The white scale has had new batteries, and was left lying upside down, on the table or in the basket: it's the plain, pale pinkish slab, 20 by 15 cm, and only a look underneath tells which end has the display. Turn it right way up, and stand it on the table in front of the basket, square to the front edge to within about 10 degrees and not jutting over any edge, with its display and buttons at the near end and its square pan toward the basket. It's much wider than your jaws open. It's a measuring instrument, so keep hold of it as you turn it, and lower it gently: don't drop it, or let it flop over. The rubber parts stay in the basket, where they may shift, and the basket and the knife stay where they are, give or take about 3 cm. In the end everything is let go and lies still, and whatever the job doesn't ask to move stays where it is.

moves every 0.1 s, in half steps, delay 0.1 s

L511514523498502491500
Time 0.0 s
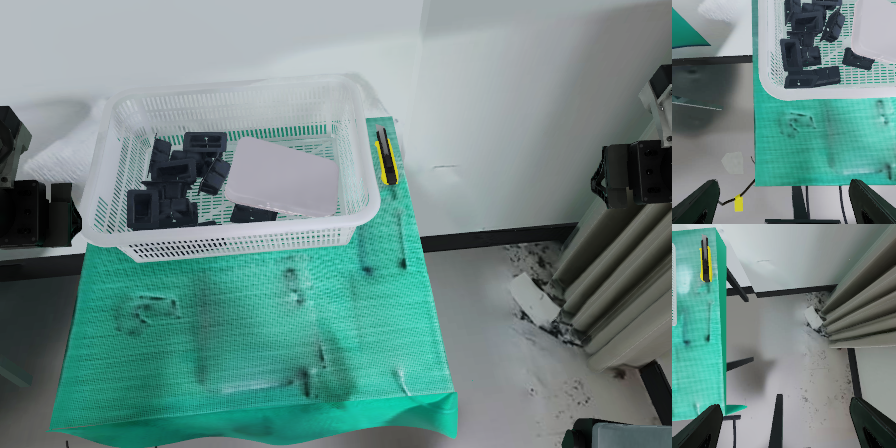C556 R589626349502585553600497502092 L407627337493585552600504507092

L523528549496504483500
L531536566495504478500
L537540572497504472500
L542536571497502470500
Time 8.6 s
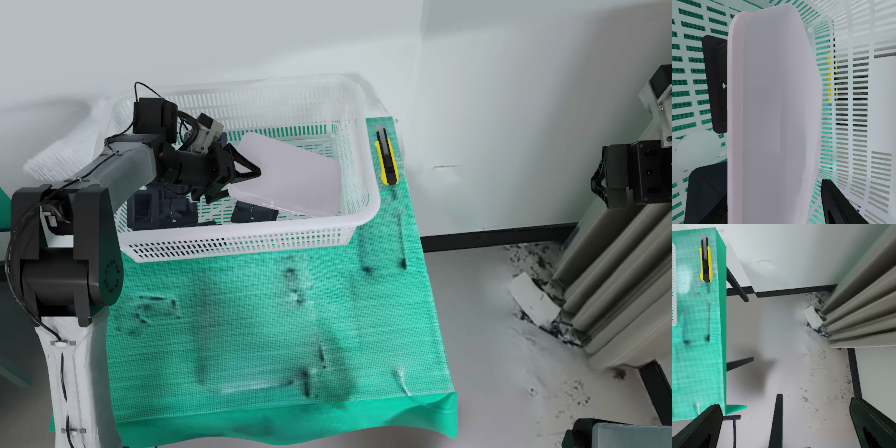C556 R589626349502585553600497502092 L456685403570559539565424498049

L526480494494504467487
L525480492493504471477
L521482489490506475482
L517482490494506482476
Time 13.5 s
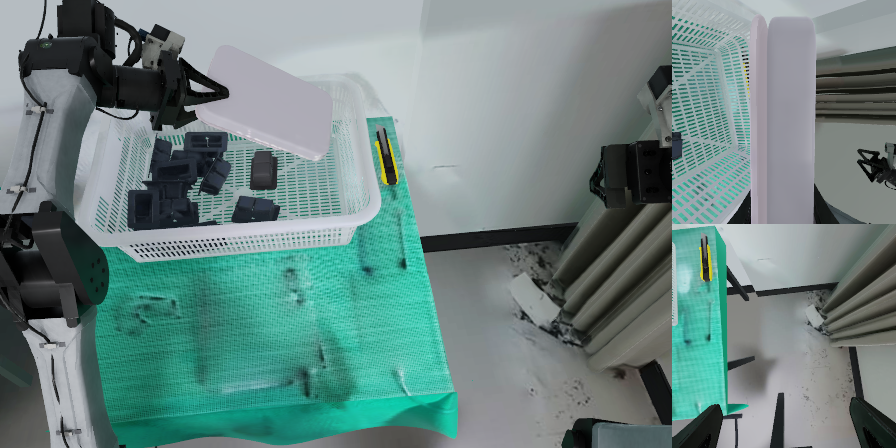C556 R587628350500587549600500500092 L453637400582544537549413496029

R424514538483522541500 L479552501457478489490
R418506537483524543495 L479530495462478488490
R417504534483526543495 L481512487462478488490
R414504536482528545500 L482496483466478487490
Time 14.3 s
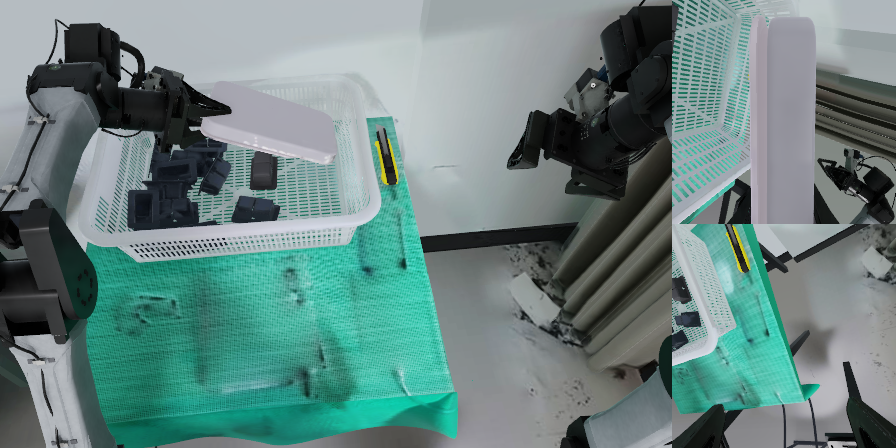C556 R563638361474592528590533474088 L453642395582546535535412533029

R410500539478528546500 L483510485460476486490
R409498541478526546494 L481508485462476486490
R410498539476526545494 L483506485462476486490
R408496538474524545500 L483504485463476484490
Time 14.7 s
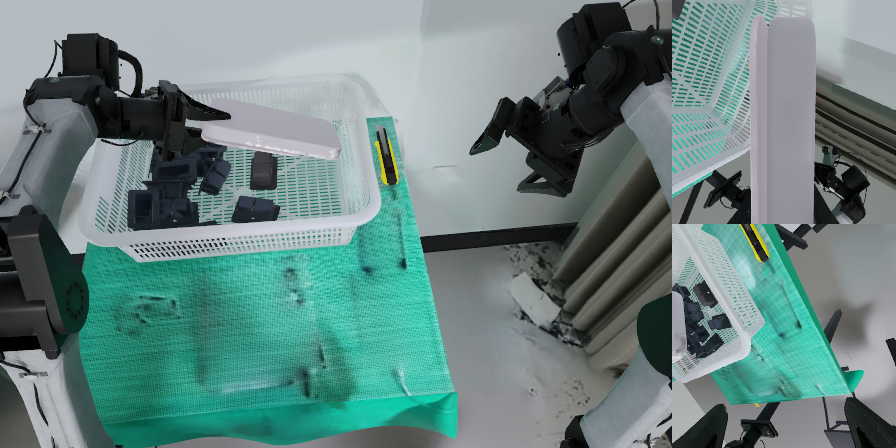C556 R550641366460589521578546457083 L454643391582546535525417550029

R408494538474524545500 L483506485463476484490
R408492538474524545500 L484508483463476484490
R408492536472522544500 L484510483463476484490
R408492536470522546500 L486512484460476486490
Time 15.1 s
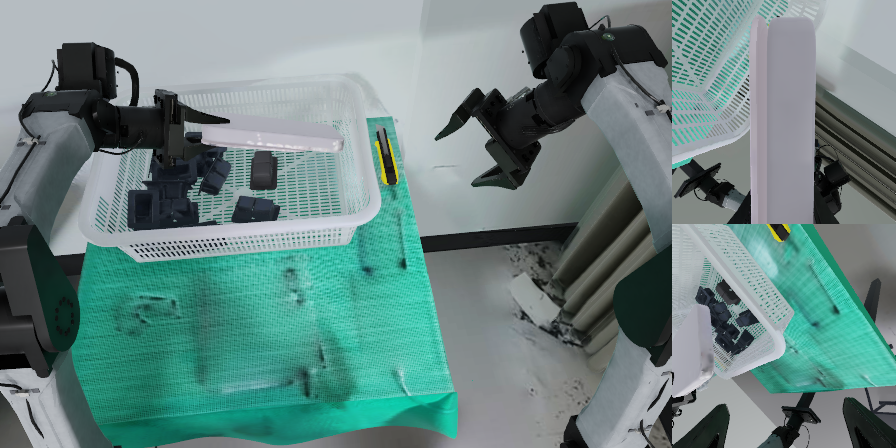C556 R537643373445582516562553442083 L454642387582544536514424563029

R406492538468522545500 L485512486460476486490
R406490538466522545500 L487516486460478486490
R408488538466520543500 L489516487462478486490
R432486522473514532500 L489516493469482490490
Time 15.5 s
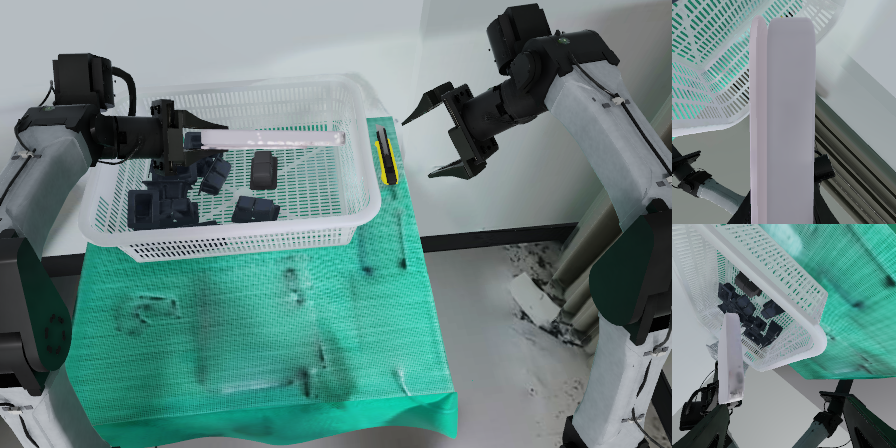C556 R523645380431572512544554428083 L455642383582544536502434575029

R439486520474512528500 L491516494471482491490
R443482522478510528500 L493516496475484494490
R440484526480510528500 L493518494473484493490
R453488513482506522500 L490518499478486496490
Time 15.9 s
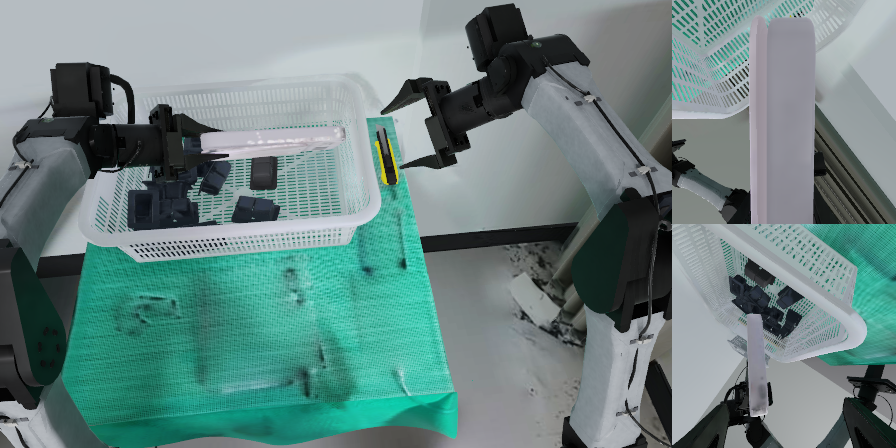C556 R515645384424564510532551420083 L455642381582544536494443582029

R461490508483504518500 L489518501482488497490
R463488509485502517500 L491518502484488498490
R462488511487502517500 L491518502484488498490
R465488509490502516500 L493518502484488500490
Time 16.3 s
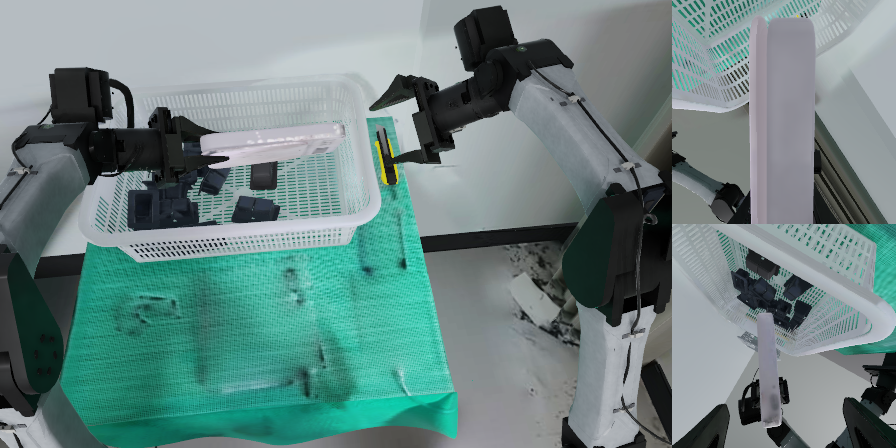C556 R511645386420559508526547415083 L455642379583543536490448585029

R467488508490500514500 L493518504485490500490
R469490507490500514500 L492520506487490501490
R469492509490500514500 L490520506487490501490
R469492507491500512500 L490520506487490501490
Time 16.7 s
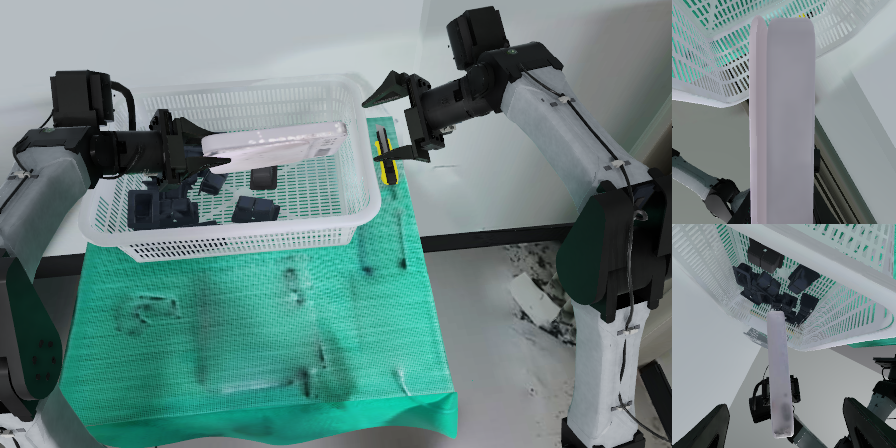C556 R508644388417556508521545413083 L456643379583543536488452587029

R475492502493498511500 L490518508491490504490
R479492501496496507500 L490518508493492504490
R484490500499496506500 L489518510495492505490
R484490498500496506500 L487520509495492505490
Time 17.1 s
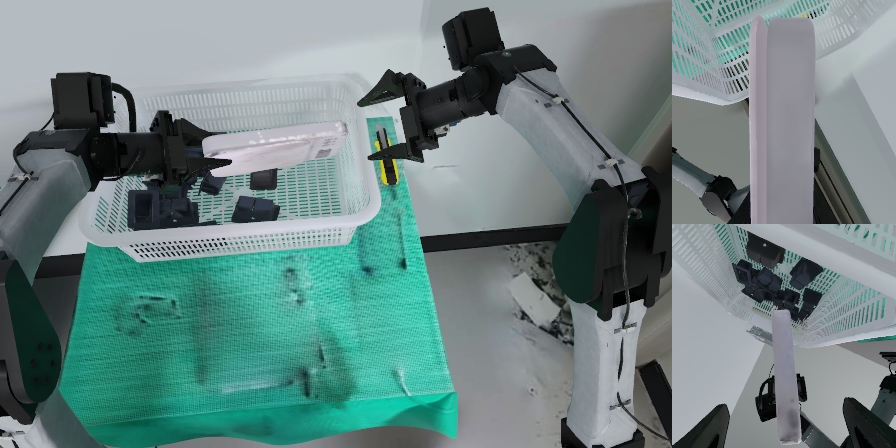C556 R507644389416554507520542412083 L456642378583543536487454588029

R486490498501496504500 L489518510495494505490
R486490497501496504500 L490514508495494503490
R488492499 L494510507
R492494498 L497508503
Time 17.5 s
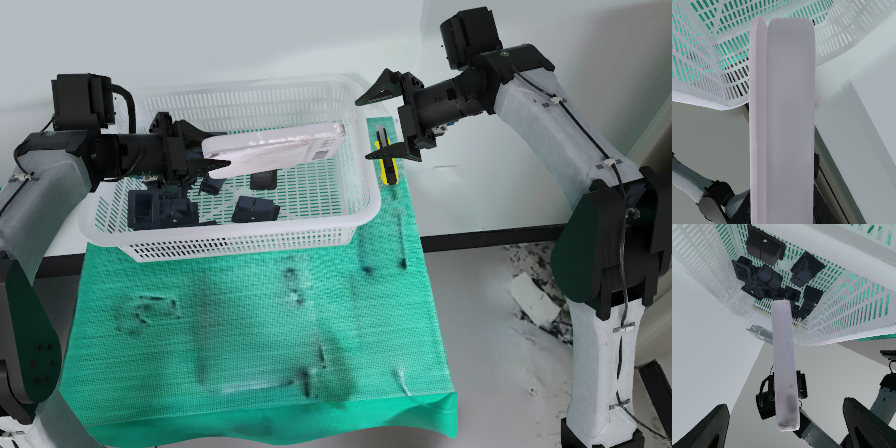C556 R505644388415553506520543412083 L456644379581545537485455588029

R496496501 L500506502
L500506502
L500506502
L500506502
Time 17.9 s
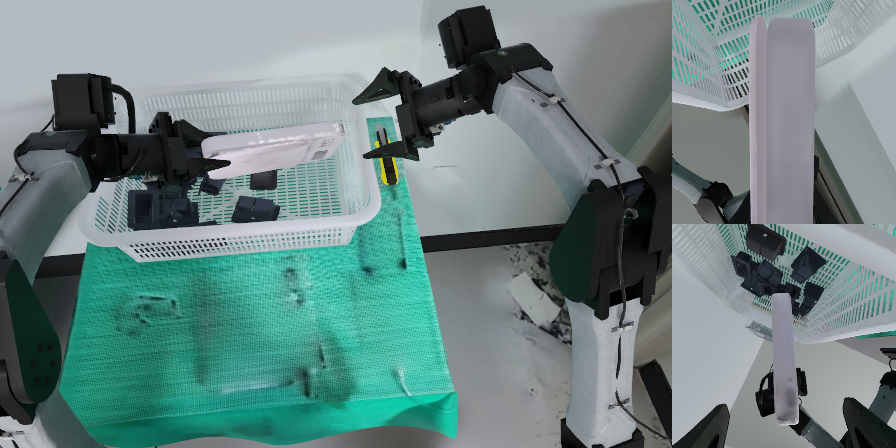C556 R505643388415552506520543412083 L455644379581546537485455588029

L500504502
L500506502
L500504502
L500504500
L500504502
L500504500
L500504500
R481512501500498500490 L500504500
R462522505500496498490 L500504500
R451532504499496498486 L500504500
R454536503497498495491 L500504500
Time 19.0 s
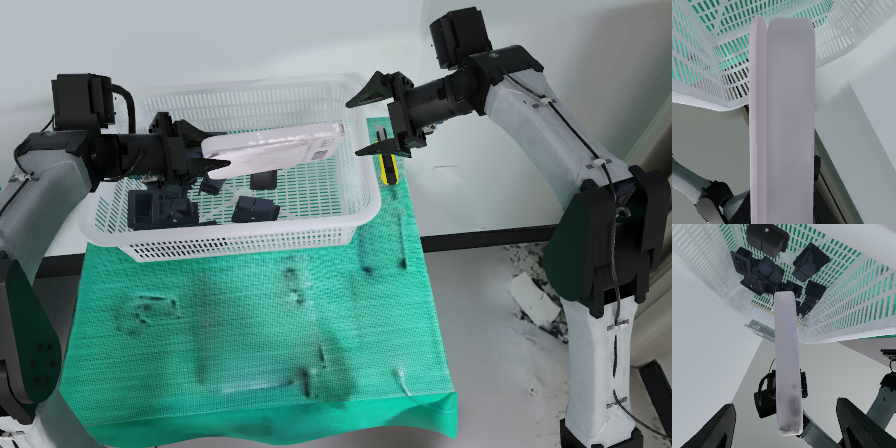C556 R499645388414551504523544413068 L455644379581546537485455588029

R474526504497502495500
R482518508499506496488
R485516511501506496488
R483522508500506494494
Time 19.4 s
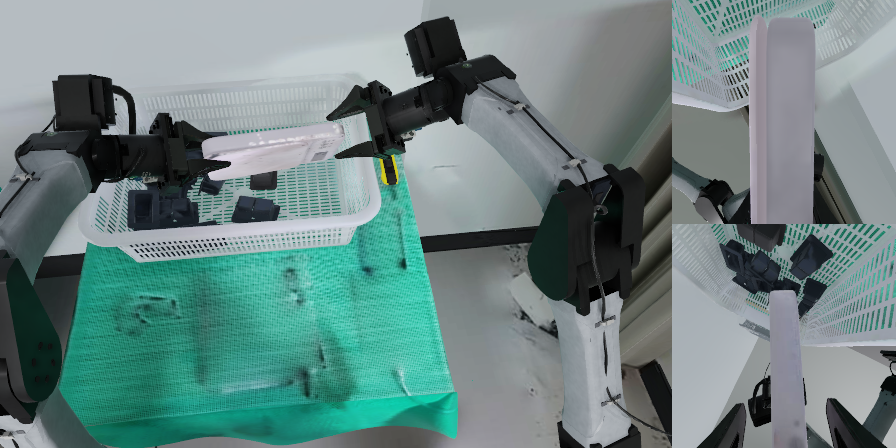C556 R494647389414551503523545414053 L455645379581546537485455588029

R491524504496504493500
R492524506496504493488
R494520509499506496488
R492518506499506496495
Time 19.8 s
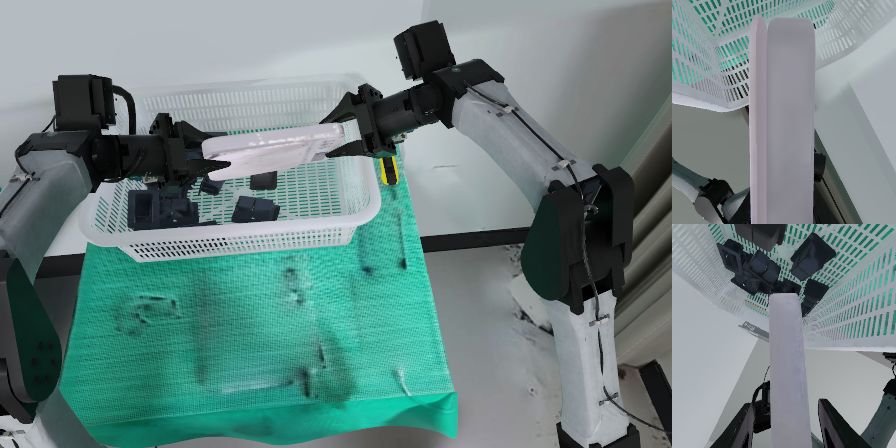C556 R491650389414552503524544413042 L455645379581546537485455588029

R491520504497504495500
R492526500496504493500
R495526503496504493500
R501520504498504493466
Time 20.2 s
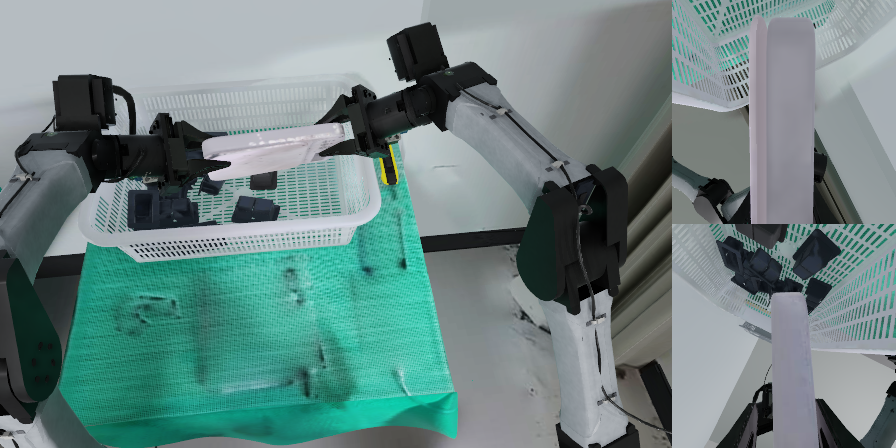C556 R489651389414552502524543413042 L456644379581546537485455588029

R505514505499504496465
R507510506501506496484
R505510503501504496485
R507512504499504496485
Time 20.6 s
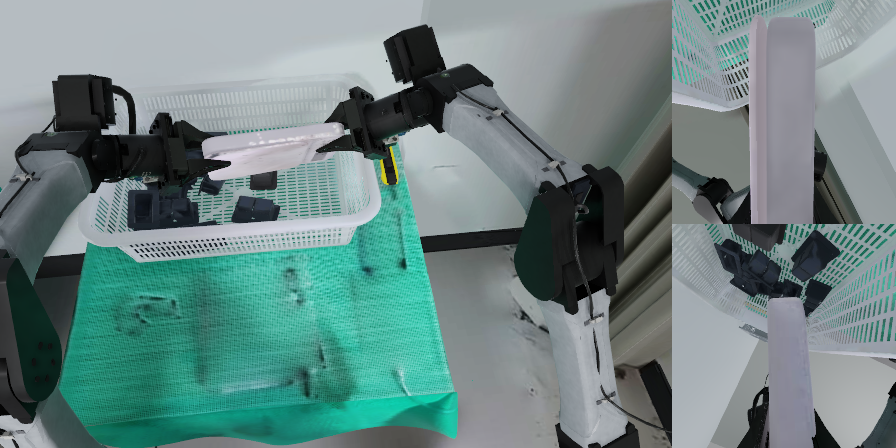C556 R488651389414552503523543413023 L455644379581545537485455588029

R508512502500504494490
R506510501
R506510501
R506510501
R506508501
R506506501
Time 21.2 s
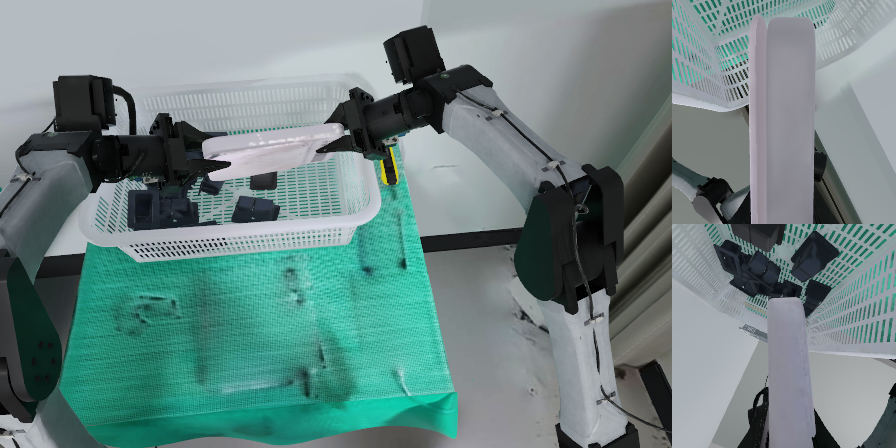C556 R488652389415552502523542412023 L455645379581545537485456589029

R506504501
R504504501 L500496500
R503502503 L500494502
R505500503 L500494502
R505500503 L500494502
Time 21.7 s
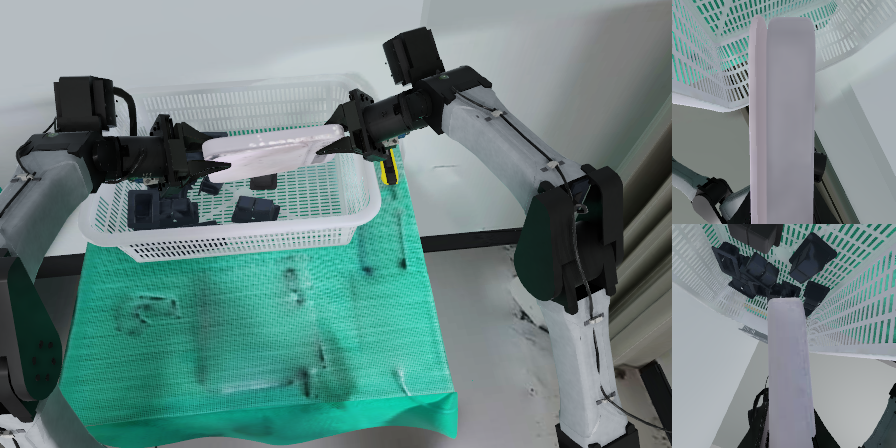C556 R488652389415552502523541412023 L455645379581546536484457589029

R503500503 L500494502
R503498503 L500494502
R503500503 L500494502
R503500503 L500494502
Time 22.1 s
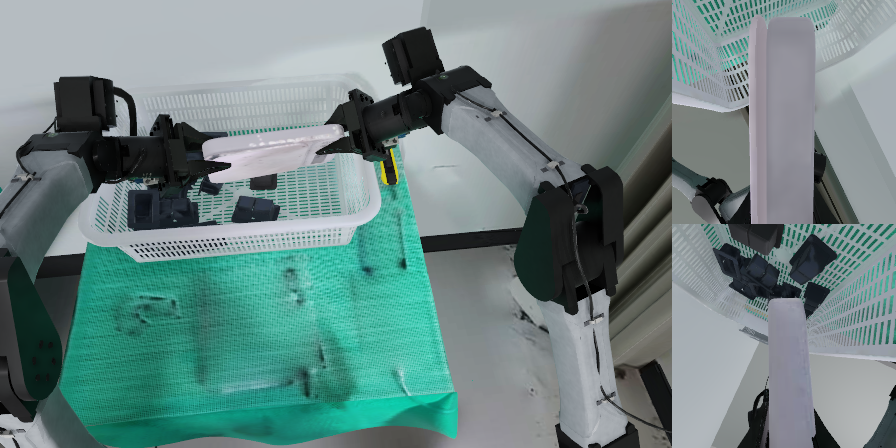C556 R488652389415553503523542412023 L455645379581546536484457589029

L500494502
L500494502504502501537
L500494502504502501537
R499494498 L500496502502500500524
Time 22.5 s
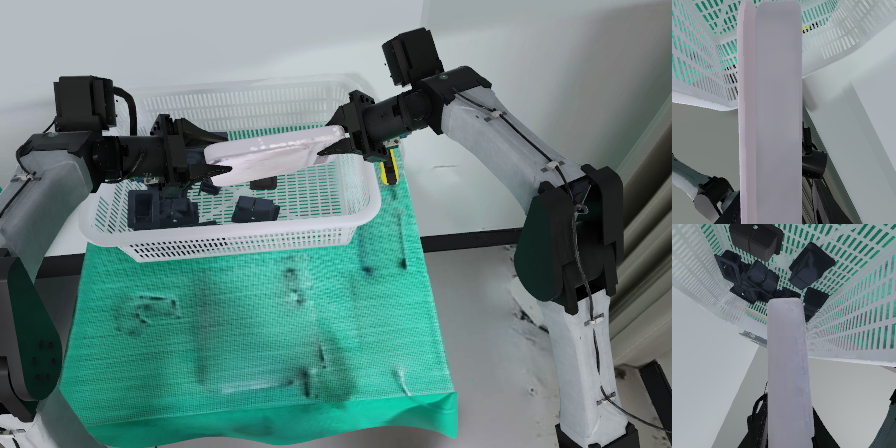C556 R491658390421561507523540411023 L456643379583543536486454588065

R482458491499490518490 L495512503495494503500
R475448483497486526490 L495516503493494504500
R475448483495486526490 L493518502493494504500
R478452480494486523490 L469506490493494504500
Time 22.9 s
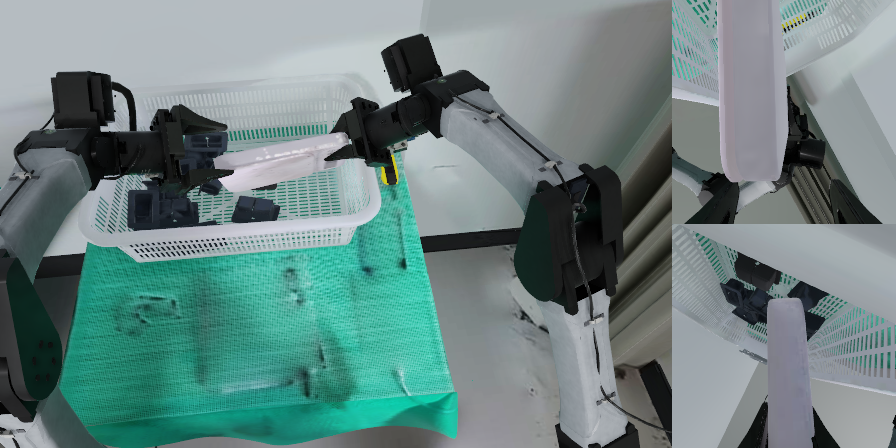C556 R491658392421561509523543412023 L456643379583543536487453587065

R481458479493488521490 L446492478493494502500
R485470480494488517490 L446482484
R488480482495490513490 L442460483512500503500
R491484487498492510490 L443448473514504502500
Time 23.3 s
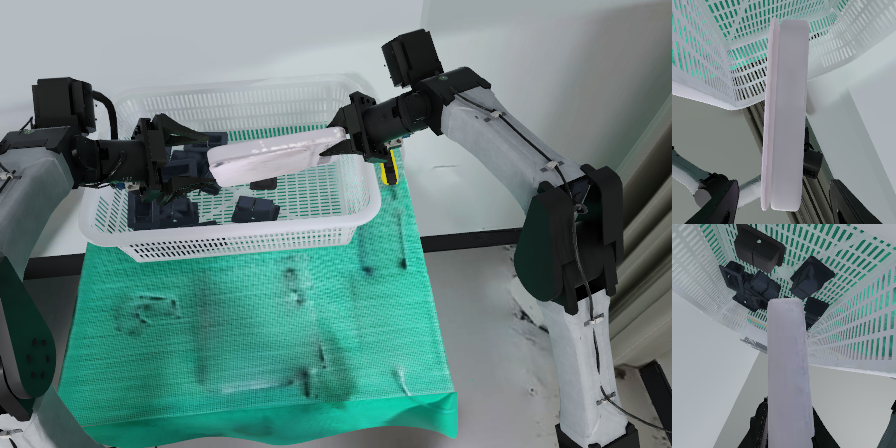C556 R489655390418556506523542412023 L448644375581548535483462591065

R494488492499496506490 L454452480516504500500
R495478488515494500490 L466466481528508513500
R494466482533494494490 L481480470530512526500
R497454479546494489490 L480488464534514538500
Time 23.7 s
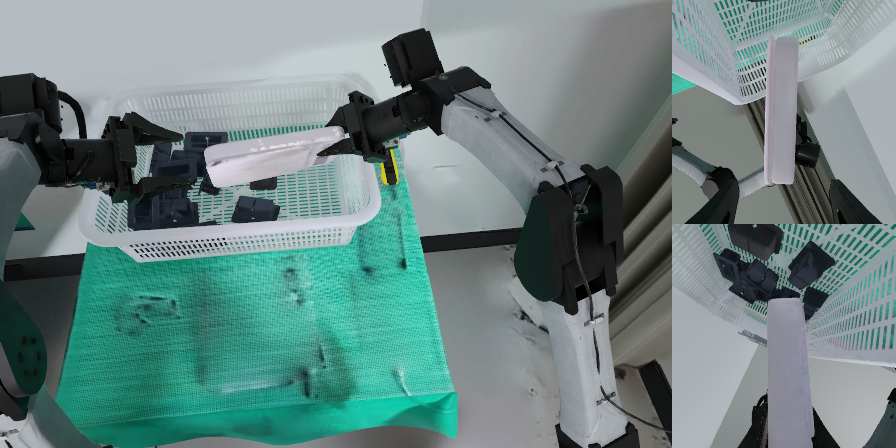C556 R488653390416554505524545414023 L442641371580549535487458590065

R498446467553492485490 L472490466538514547500
R499440463558492482490 L469494467537516551500
R503442466561494480490 L467498469536518553500
R507452473561496479490 L467500469534520552500
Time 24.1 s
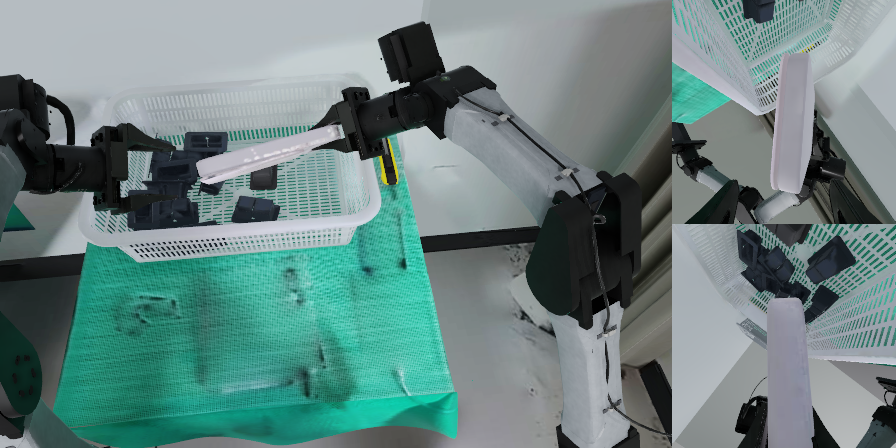C556 R487645385417555513531564430023 L438640365571560537504444583065

R512462478559498478490 L464500470534520552500
R515466483560500476490 L464498470532522552500
R516468486558502476490 L462496470530522553500
R516466487560504474490 L462496472528524553500
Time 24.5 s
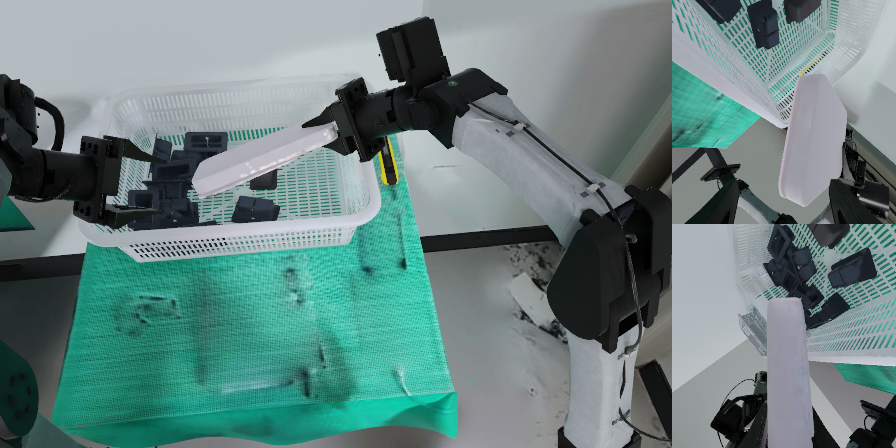C556 R486639382420554524538578451023 L435640359560570538526437574065

R518464488560504474490 L461494474526524552500
R519464490560506474490 L459494473526526552500
R520464493560506474490 L457492473524526552500
R520466493561506472490 L456490472524526552500
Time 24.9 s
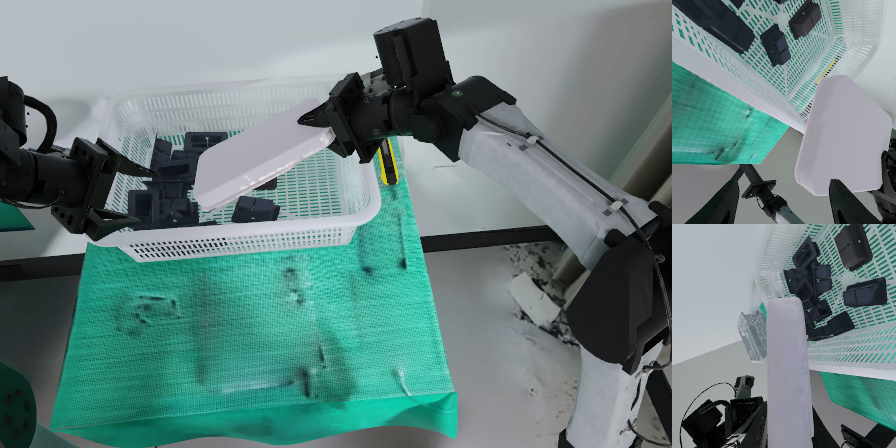C556 R486633380422551536545586475023 L430639354548578540549439562065

R520468493561508472490 L455488474522528551500
R518468492561508470490 L454488472520528553500
R519468490561508470490 L454488472520528553500
R518468488559508470490 L452488471520528553500
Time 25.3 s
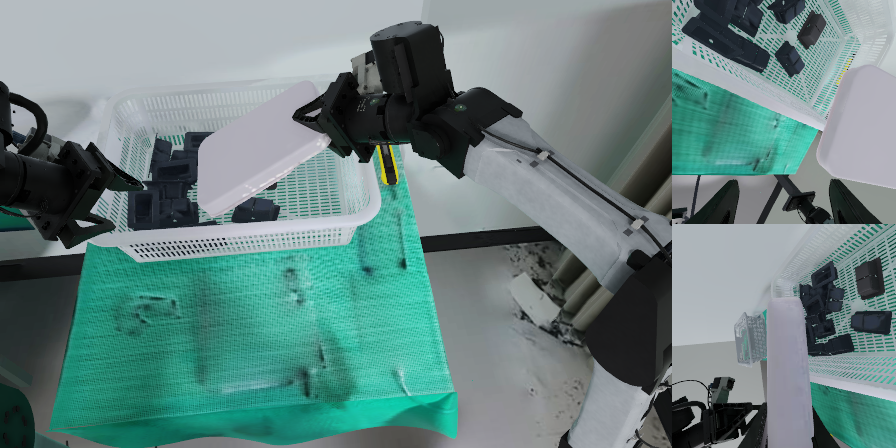C556 R485629378425547546553585500023 L425637350535584542569447548065

R518470488559510470490 L452484469518528552500
R517472484559508470490 L450484469516528552500
R516474479559508470490 L450482469513528553500
R515478475560508468490 L450482471513528553500
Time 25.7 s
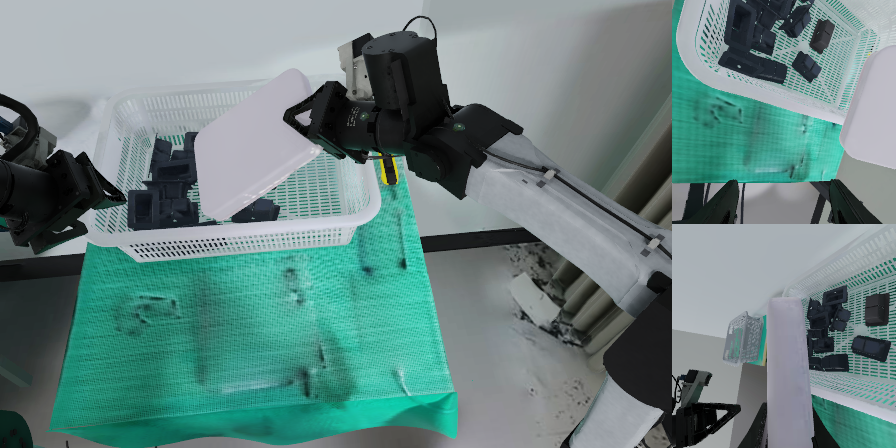C556 R482625374426540553559577525023 L419634345522587545586461534065

R514478470560508468490 L450480471513528553500
R513482466560508468490 L448478468511528552500
R514484462558508467490 L448478468509528554500
R513490458558506467490 L448476468506526555500
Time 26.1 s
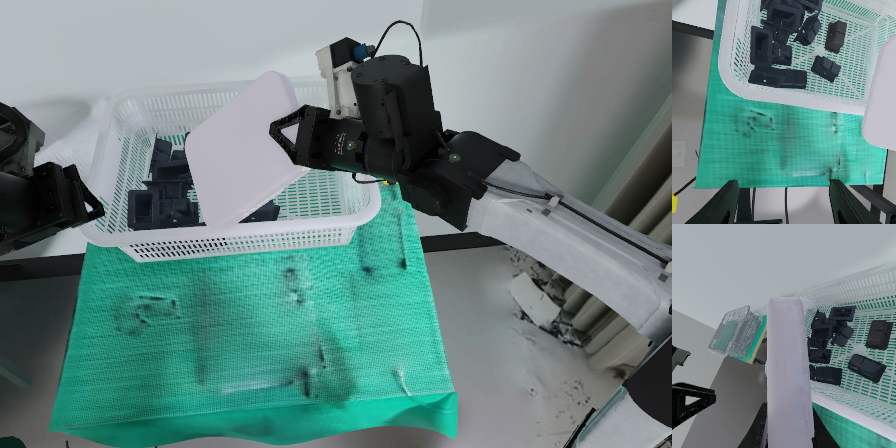C556 R479622366425534558564560548023 L414630341508586550596481518065

R513494456558506467490 L448474468505526555500
R514498452556506467490 L458480477502518540500
R515502450556506467490 L470488486499510527500
R515508450556504467490 L481498493498504514500
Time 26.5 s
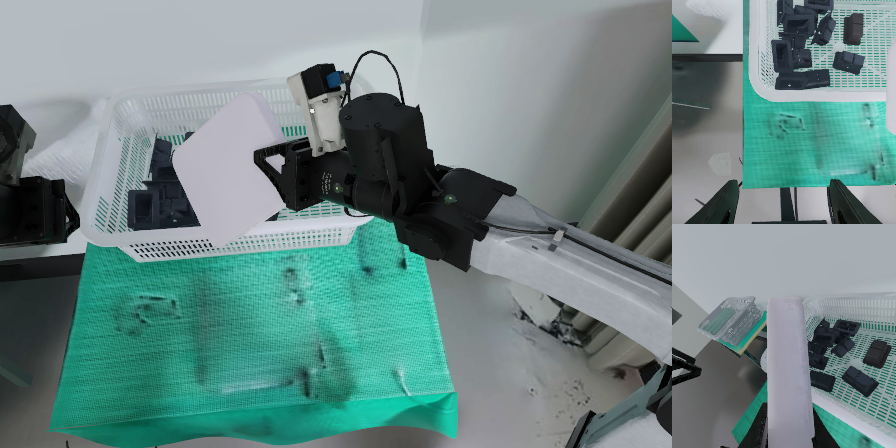C556 R475621356423528558564539566023 L409627338496585552600500508065

R515512448556504467490 L486500497498502510500
R515518448556504467490 L488500497499500506500
R515522448556504467490 L489500495
R516526446555504469490 L493500496
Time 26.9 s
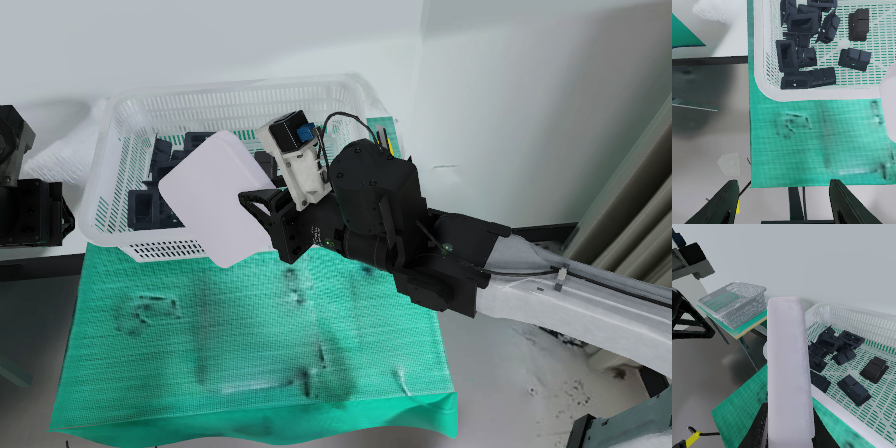C556 R471624344420524555559513580023 L408627338494585552600502507065

R518530447555504469490 L496500499
R523522473541512476490
R525526475541512476490
R524528471545512476490
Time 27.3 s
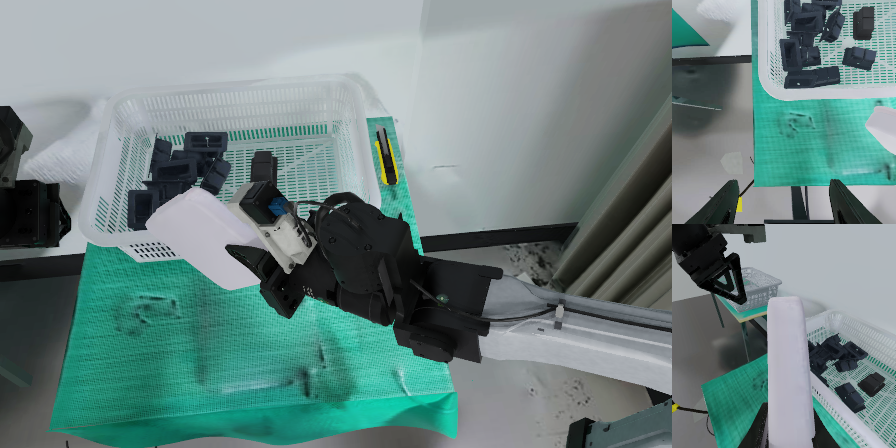C556 R469627333417522551551492586023 L407627337493585552600503507065

R526524480538514479490
R523532475541510476490
R521536474545510476490
R517548467553510472490
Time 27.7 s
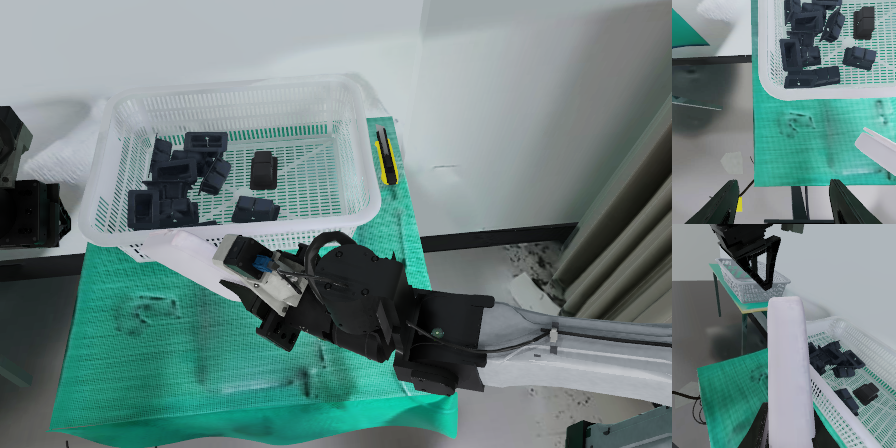C556 R467632324415520549543473586023 L407627337493585552600503507065

R513556464554510468490
R509566473556512465490
R504578483557516463490
R499600498558518459490
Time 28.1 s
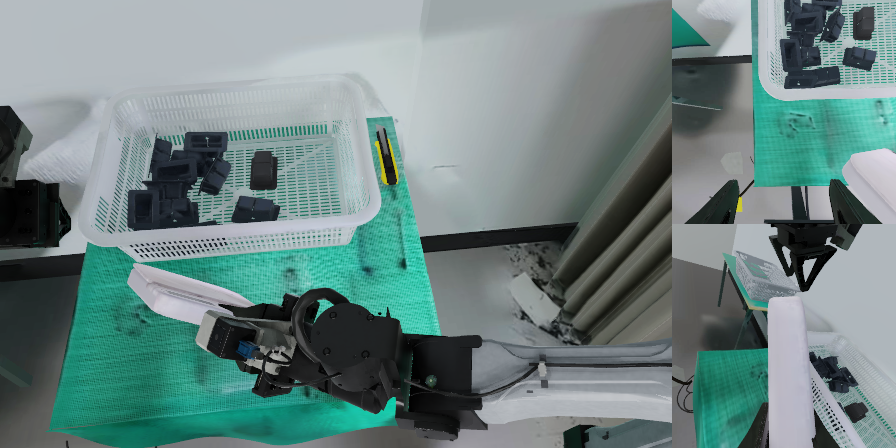C556 R463635313412515546533450580023 L407627337493585552600504507065

R495618505558520453490
R496622517556524452490
R496618524555526454490
R507590529544528464490
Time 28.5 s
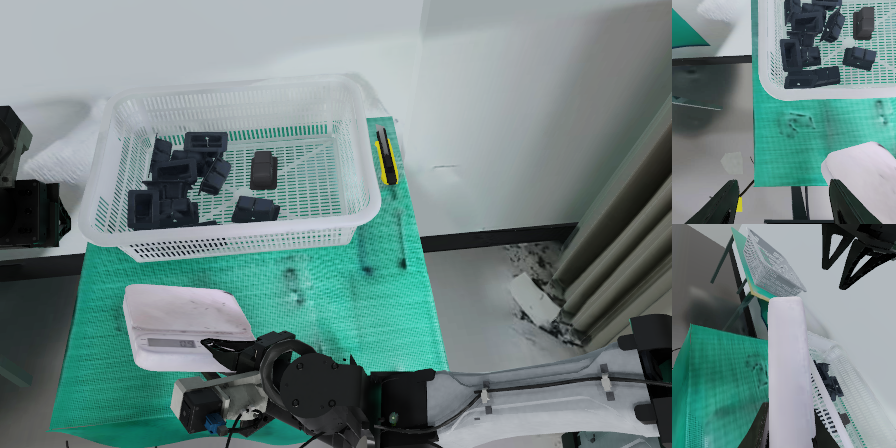C556 R457649310414518548523429566023 L407627337493585552600504507065

R510590534542530463490
R508590539541530467490
R507586539541530469490
R507590545539530467490
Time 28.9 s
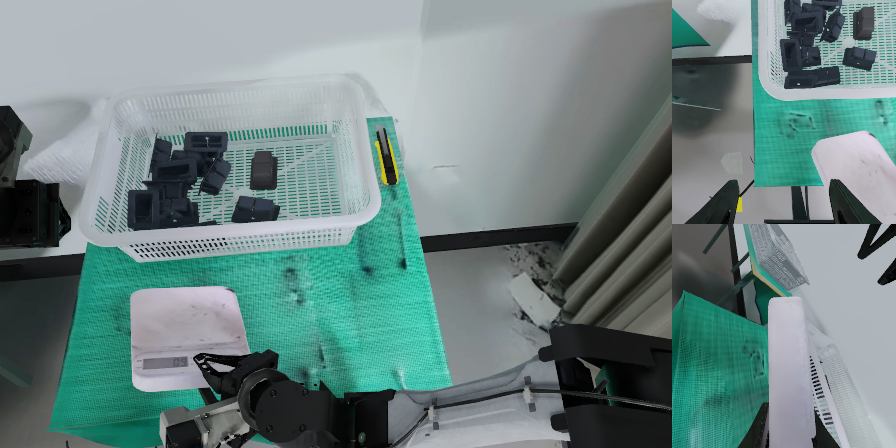C556 R453662310418520553514417554023 L407627337493585552600504507065

R508582550539532469490
R505574553538532473490
R512550551533530477490
R518544550530530479490
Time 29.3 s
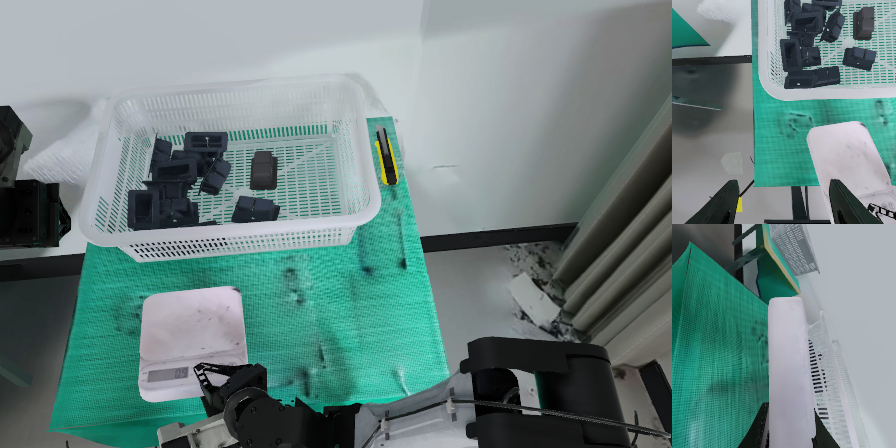C556 R450675313422523558505410543023 L407627337493585552600504507065

R520534551527530482490
R518534550527530484490
R523536547525530484490
R527532548522530485490
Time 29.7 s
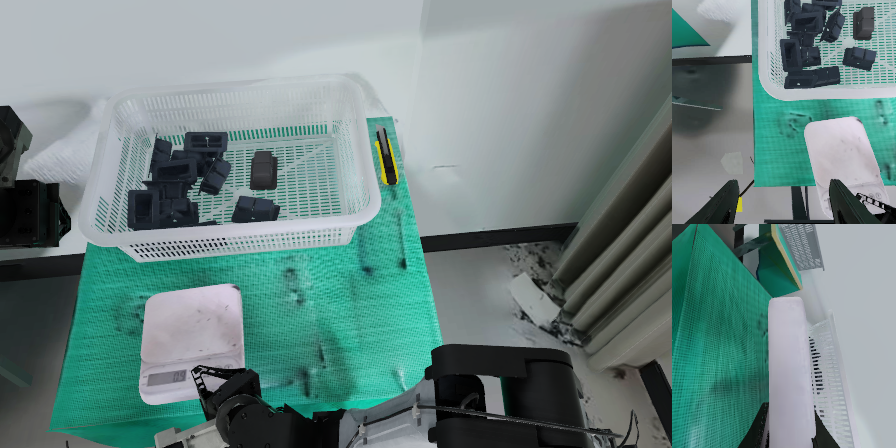C556 R448680314424522560501407536023 L407627337493585552600504507065

R529526547520530487490
R529520547519530488490
R529518547519530490490
R531520547519530488490
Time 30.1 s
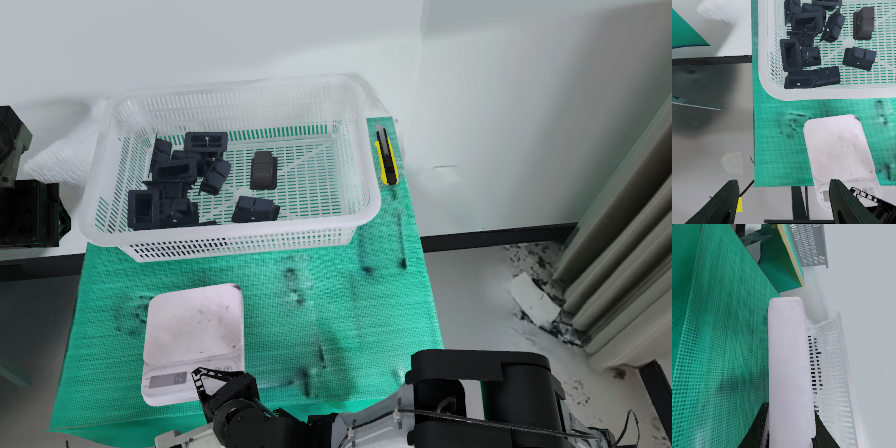C556 R447683315425522562499405533023 L407627337493585552600504507065

R533522548518530488490
R534518546516530487490
R534512544515528491490
R533506541514528493490
